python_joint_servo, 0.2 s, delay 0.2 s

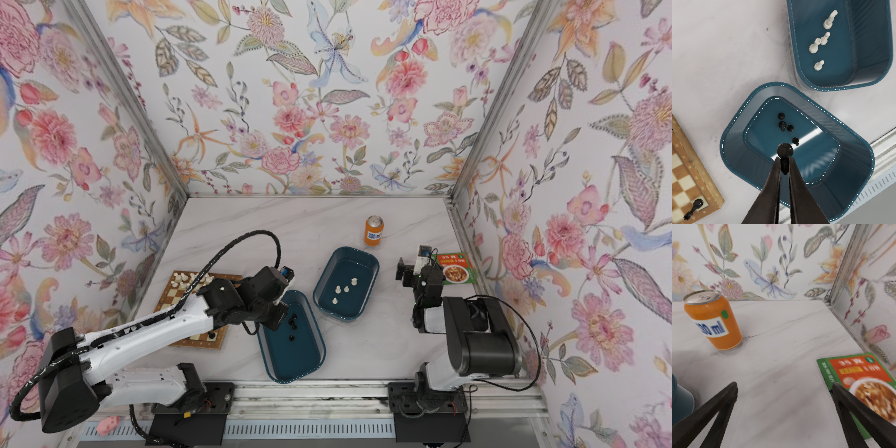R joints -2 89 16 53 4 0, 369 -328 89, 94 -10 -34, -9 -99 3, 95. L joints -52 72 53 -48 -4 -21, 185 85 131, 31 -27 -91, -52 -85 7, 9. Camera -120 -60 882, 63 -1 -77, 0 -100 1
right.servo_j([-0.035, 1.545, 0.273, 0.919, 0.067, -0.008])
right.gripper.move(0.095)
left.servo_j([-0.913, 1.255, 0.931, -0.834, -0.078, -0.368])
left.gripper.move(0.009)

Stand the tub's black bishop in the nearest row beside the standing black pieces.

left.servo_j([-0.779, 1.040, 0.889, -0.991, -0.097, -0.523])
left.gripper.move(0.006)
